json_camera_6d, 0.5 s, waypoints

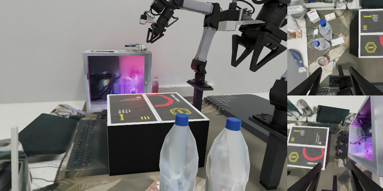R 35 -304 1076, -55 83 10, -24 -28 93, 68. L 252 -80 488, -42 88 20, -16 -29 94, 69. Camera 507, 1 -96 -29
{"right": {"position": [0.035, -0.304, 1.076], "rotation": [-0.797, -0.489, -0.355, -0.243, -0.279, 0.929], "gripper": 0.068}, "left": {"position": [0.252, -0.080, 0.488], "rotation": [-0.894, -0.363, -0.263, -0.159, -0.293, 0.943], "gripper": 0.069}}

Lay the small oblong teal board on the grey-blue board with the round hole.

{"done": true}
